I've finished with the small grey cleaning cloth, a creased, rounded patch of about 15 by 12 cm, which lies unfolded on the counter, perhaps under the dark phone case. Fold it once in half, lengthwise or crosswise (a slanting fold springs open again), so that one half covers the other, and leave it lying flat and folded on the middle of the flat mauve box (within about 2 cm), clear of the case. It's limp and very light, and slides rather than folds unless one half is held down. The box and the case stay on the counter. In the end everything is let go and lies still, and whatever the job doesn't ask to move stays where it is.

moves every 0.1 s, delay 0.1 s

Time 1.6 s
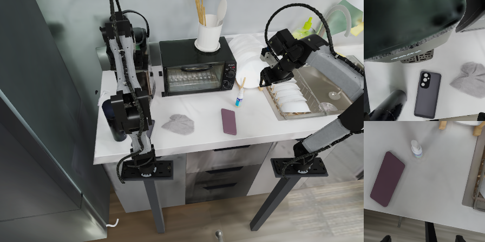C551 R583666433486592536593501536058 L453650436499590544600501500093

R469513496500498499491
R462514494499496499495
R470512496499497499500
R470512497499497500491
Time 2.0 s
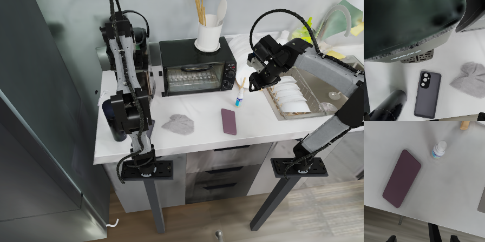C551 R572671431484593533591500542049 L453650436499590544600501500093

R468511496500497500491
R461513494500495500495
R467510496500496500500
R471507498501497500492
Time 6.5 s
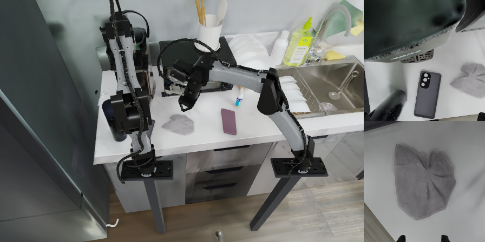C551 R501694427476596512540498591033 L453650436499590544600501500093

R496508492496492497500
R495508492496492497500
R496508491496493497500
R500508492496494497500
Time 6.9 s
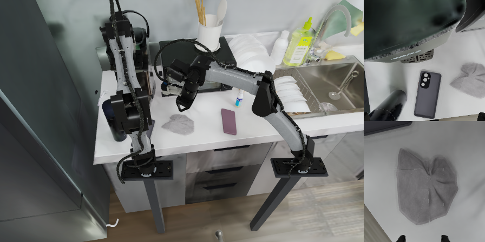C551 R498695427476596511536498593033 L453650436499590544600501500093

R503507492496495497500
R504506493496496498500
R503505494497497498500
R502505494497497498500
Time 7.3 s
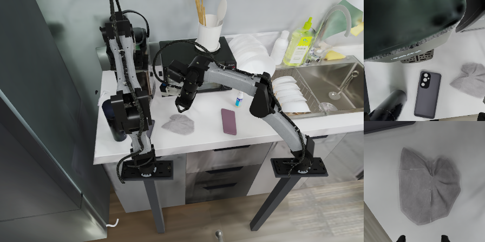C551 R498696426477597510534499594033 L453650436499590544600501500093

R502505495497497498500
R501504496498498499500
R501502498
hold
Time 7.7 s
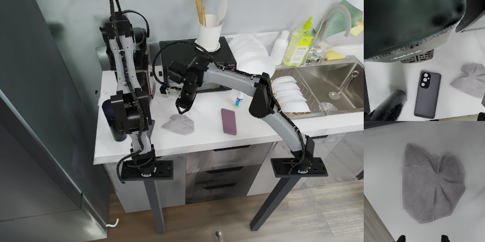C551 R498697425478597507532501595033 L453650436499590544600501500093

hold
hold
hold
R499498501
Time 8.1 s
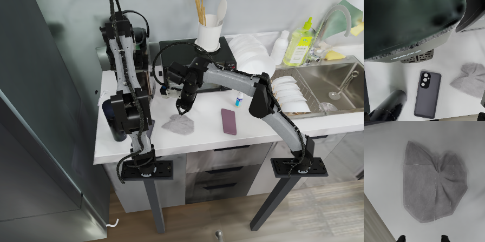C551 R499698424479598506532501595033 L453650436499590544600501500093

R499496501
R499496501
R499495501
R499495501
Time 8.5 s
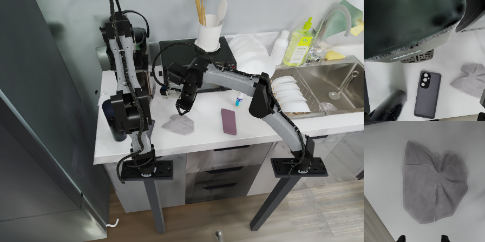C551 R498698424479598506532501595033 L453650436499590544600501500093

R500495500
R500495500
R498502498500500500500
R496509495
R492522491499500497500
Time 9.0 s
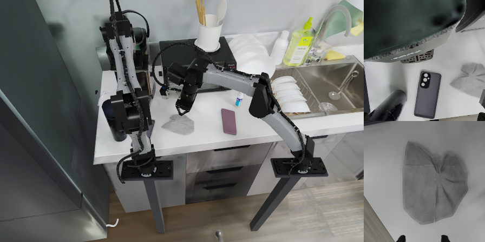C551 R498699424479597506532501595033 L453650436499590544600501500093

R490535487499500495500
R488541487498501495500
R488554489498501493500
R491562491498502492500
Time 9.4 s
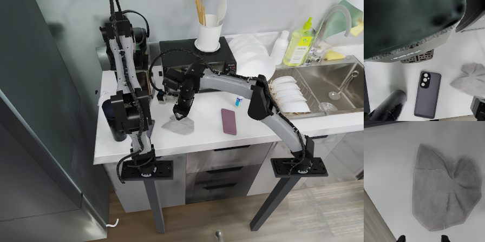C551 R495703420479598505530502596033 L453650436499590544600501500093

R493561492498502492500
R496557494499502494500
R497554496499502495500
R500545499499502496500
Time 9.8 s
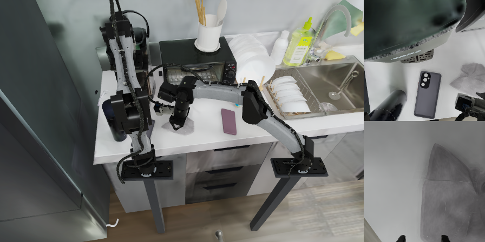C551 R492717417484599503529502596033 L453650436499590544600501500093

R499536502500502497500
R501528502500502497500
R502524501500502497500
R504523500499502496495
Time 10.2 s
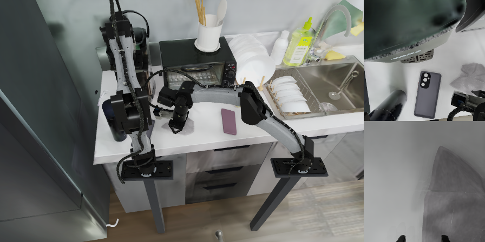C551 R491722417483598503529502596033 L453650436499590544600501500093

R506523500499502495495
R505521500499502495492
R505521500499502495492
R505518500499502496492
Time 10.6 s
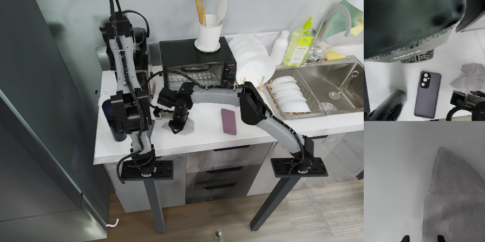C551 R491724417484599503530502595024 L453650436499590544600501500093

R503510500500501497492
R502505500500501499492
R502505499500500499493
R502505498499500499494
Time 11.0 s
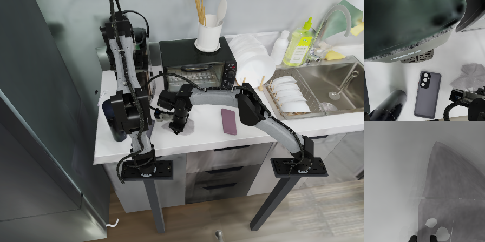C551 R492726418486599504532500595012 L453650436499590544600501500093

R502505498499500499495
R502505499499500499495
R502504499499500499495
R502504499499499499495
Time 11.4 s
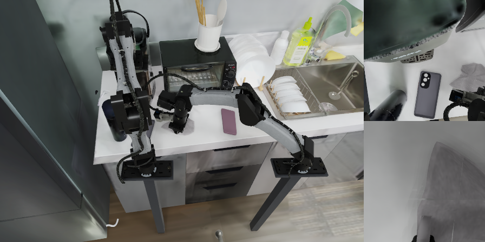C551 R492726417486599504532500595009 L453650436499590544600501500093

R503499500499500499506
R505493501499501499500
R509478504500504500500
R513463506500507501500
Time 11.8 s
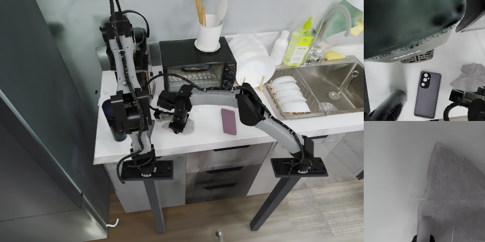C551 R492726417486599504532500595009 L453650436499590544600501500093

R521446508501512502500
R528428510502516504500
R520431512503513506500
R521422514505517509500
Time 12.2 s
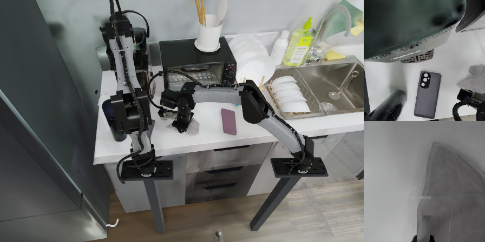C551 R498721417490599503540501592009 L453650436499590544600501500093

R526421514505520508500
R535423512505523507500
R525435512505518507500
R526437511506518506500
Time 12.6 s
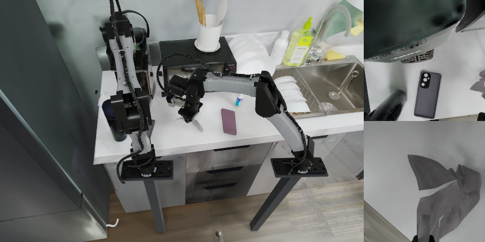C551 R506705419487599506555502583009 L453650436499590544600501500093

R522447510505515505500
R522452508505514504500
R517458508505510504500
R512464507505506505500
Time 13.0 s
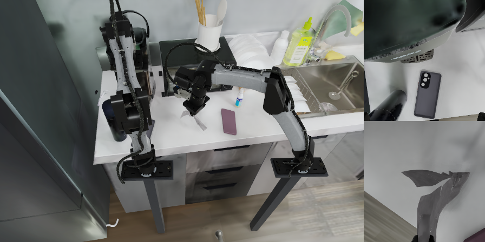C551 R511697420488599509566501575009 L453650436499590544600501500093

R508468507505504505500
R506470507504503505500
R505469507505502506500
R504468507505502506500
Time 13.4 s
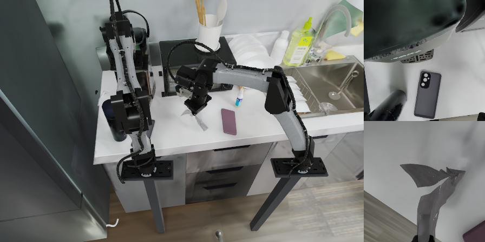C551 R512696420489599510568500574009 L453650436499590544600501500093

R503471506505502505500
R502478504503501504500
R500488503
R499496502
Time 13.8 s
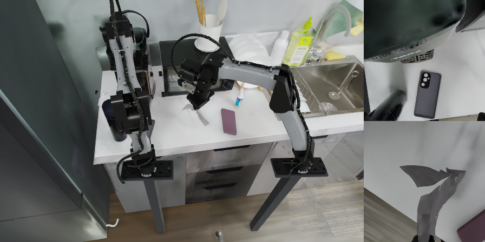C551 R513689422485598514569501572009 L453650436499590544600501500093

hold
R498500500
R498500500
hold
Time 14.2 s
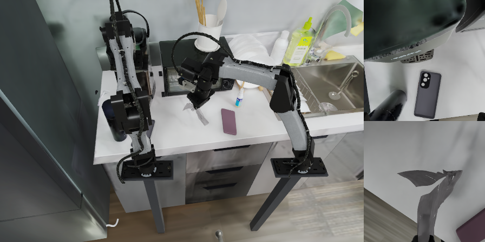C551 R513688422484598514569501572009 L453650436499590544600501500093

hold
hold
hold
hold
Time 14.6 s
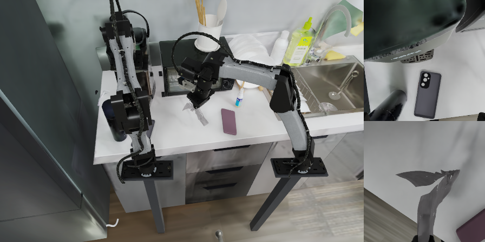C551 R513688422484598514569501572009 L453650436499590544600501500093

hold
hold
hold
hold
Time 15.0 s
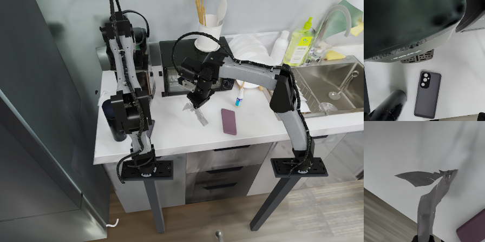C551 R513688422484598514569501572009 L453650436499590544600501500093

hold
hold
hold
hold
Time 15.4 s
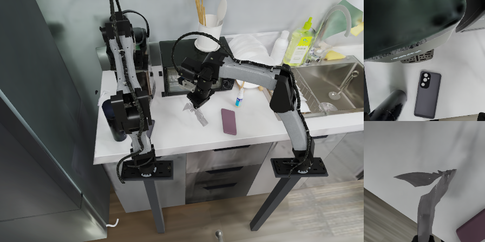C551 R513688422484598514569501572009 L453650436499590544600501500093

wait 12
R503501501499502500500
R505501502498504499500
R513501504495509499500
R520501507493515499500
R528501509490520499500
R533500508488523498500
